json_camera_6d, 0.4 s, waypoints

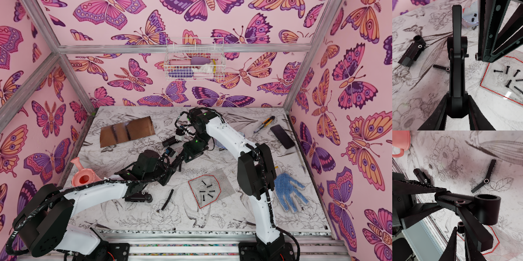R -35 123 868, -44 70 56, 62 -22 75, 10. L -106 163 883, 51 -3 86, 75 52 -42, 30. Camera 884, -1 -62 -78
{"right": {"position": [-0.035, 0.123, 0.868], "rotation": [-0.650, -0.679, 0.342, 0.622, -0.217, 0.753], "gripper": 0.010}, "left": {"position": [-0.106, 0.163, 0.883], "rotation": [0.434, -0.856, -0.281, 0.745, 0.517, -0.422], "gripper": 0.030}}

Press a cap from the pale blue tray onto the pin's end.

{"right": {"position": [-0.037, 0.120, 0.868], "rotation": [-0.650, -0.680, 0.339, 0.621, -0.218, 0.753], "gripper": 0.000}, "left": {"position": [-0.106, 0.163, 0.883], "rotation": [0.435, -0.855, -0.282, 0.744, 0.518, -0.422], "gripper": 0.000}}
